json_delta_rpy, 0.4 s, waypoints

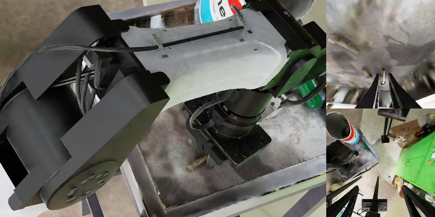R 276 -270 302, 48 0 -88, 2 -100 1, 95. L 320 -38 16, -10 7 -99, -60 -80 0, 22. Camera -7 16 692, 49 3 -87, 27 -96 12

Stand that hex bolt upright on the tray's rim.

{"right": {"position": {"x": 0.0, "y": 0.1, "z": 0.2}}, "left": {"position": {"x": 1.2, "y": 1.2, "z": -0.8}, "rotation": {"roll": -0.4, "pitch": -0.3, "yaw": 1.1}}}
